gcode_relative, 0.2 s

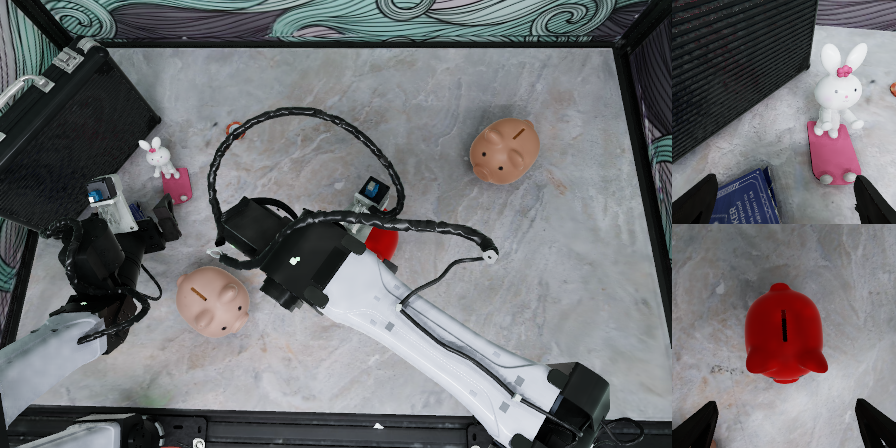R 275 -17 152, 33 -22 -92, -54 -84 1, 97. L 374 349 56, 83 20 -51, 24 -97 0, 98. Camera 137 -17 758, 29 3 -96, 2 -100 -2

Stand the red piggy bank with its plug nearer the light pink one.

T1 G91 G1 X7.9 Y-6.2 Z-23.0 A-0.2 B0.1 C-0.1 S98.2
